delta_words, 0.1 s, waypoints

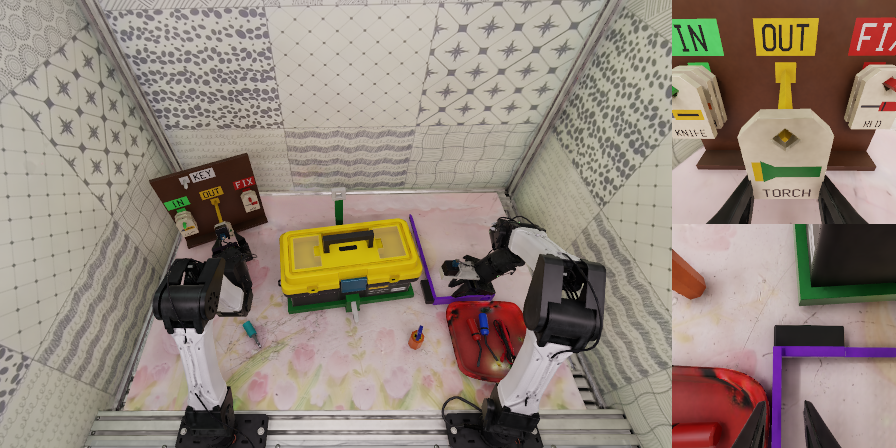R 307 830 428, -54 84 -6, -8 2 100, 28. L -341 801 590, -41 10 91, 91 1 41, 45. Camera 895, -2 78 62, 100 2 0

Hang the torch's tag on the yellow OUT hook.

R left 1 near 1 tipaway 0 close 1 L left 7 down 1 away 16 tipaway 0 close 45
